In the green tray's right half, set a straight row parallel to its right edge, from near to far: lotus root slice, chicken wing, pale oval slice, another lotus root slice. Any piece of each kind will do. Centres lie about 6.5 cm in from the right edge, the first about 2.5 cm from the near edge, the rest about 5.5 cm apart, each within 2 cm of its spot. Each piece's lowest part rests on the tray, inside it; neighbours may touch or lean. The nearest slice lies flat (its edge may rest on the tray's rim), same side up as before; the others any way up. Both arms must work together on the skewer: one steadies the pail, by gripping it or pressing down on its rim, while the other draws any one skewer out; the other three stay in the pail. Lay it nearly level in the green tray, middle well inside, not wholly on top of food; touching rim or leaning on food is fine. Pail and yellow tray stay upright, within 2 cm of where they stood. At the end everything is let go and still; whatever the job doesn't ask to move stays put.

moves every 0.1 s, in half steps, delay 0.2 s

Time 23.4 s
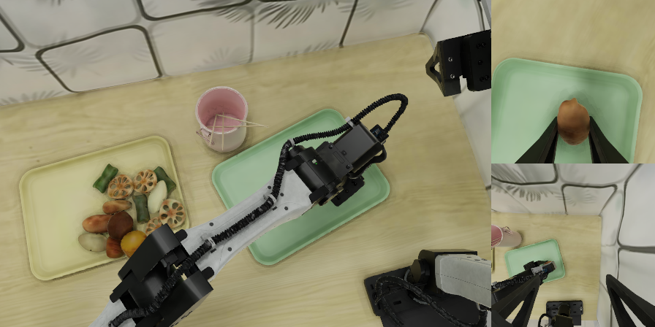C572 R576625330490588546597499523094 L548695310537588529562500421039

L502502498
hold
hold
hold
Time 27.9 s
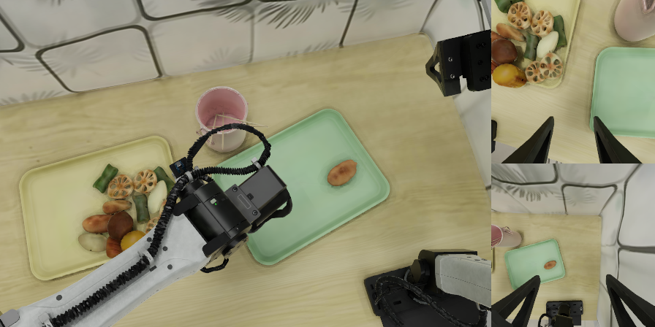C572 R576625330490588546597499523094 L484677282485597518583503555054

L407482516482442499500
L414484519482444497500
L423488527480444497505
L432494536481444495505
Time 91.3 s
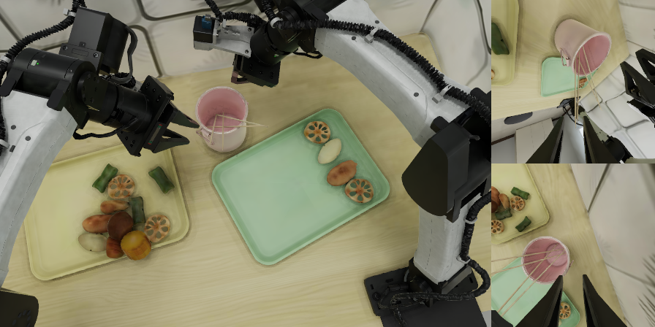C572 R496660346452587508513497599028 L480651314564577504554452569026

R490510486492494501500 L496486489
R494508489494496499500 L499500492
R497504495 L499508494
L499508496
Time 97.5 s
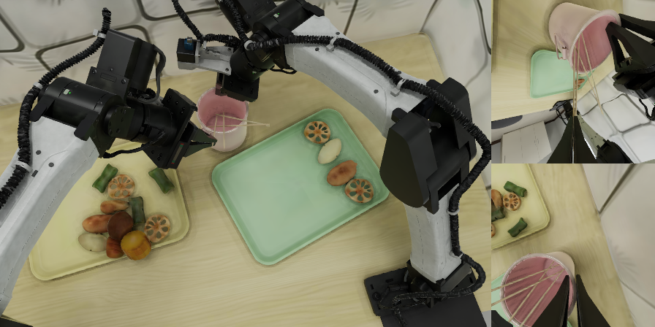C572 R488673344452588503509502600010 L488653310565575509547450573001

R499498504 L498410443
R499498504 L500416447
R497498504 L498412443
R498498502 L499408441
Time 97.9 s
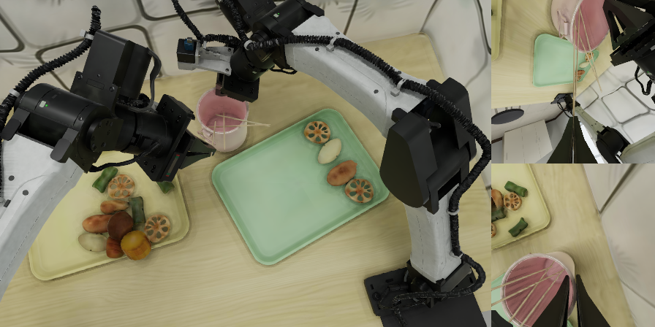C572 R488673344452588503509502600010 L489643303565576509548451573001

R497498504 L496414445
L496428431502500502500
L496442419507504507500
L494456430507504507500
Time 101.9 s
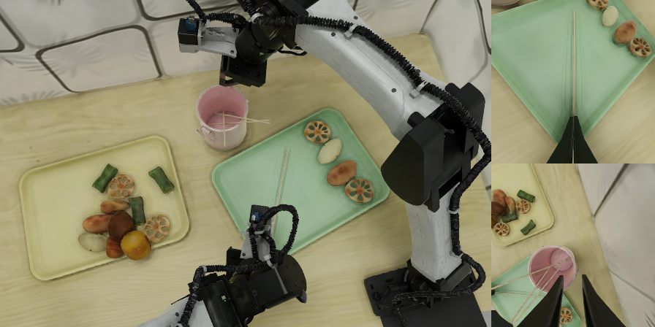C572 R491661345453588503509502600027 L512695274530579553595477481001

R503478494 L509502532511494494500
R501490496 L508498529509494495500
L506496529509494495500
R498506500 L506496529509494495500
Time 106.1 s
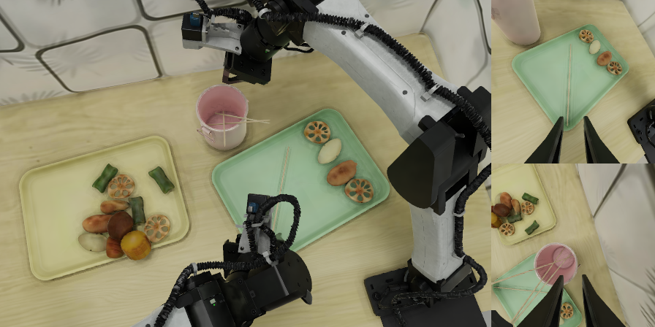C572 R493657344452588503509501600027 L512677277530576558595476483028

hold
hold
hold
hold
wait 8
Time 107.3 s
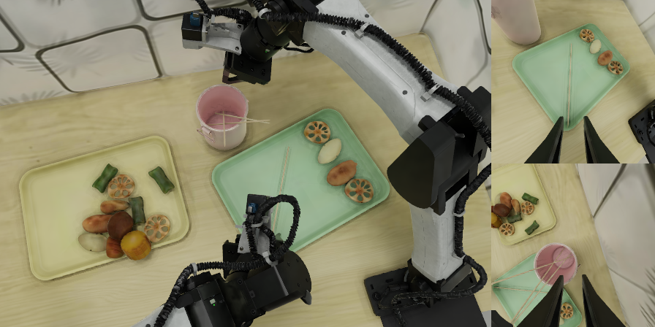C572 R493657344452588503509501600027 L512677277529576558596476483028

hold
hold
hold
hold
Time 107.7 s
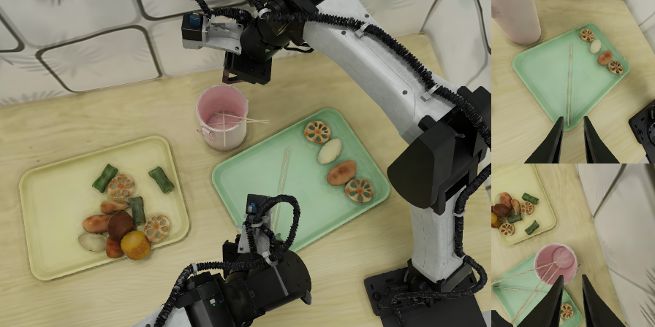C572 R493657344452588503509501600027 L512677277529576558596476483028

done
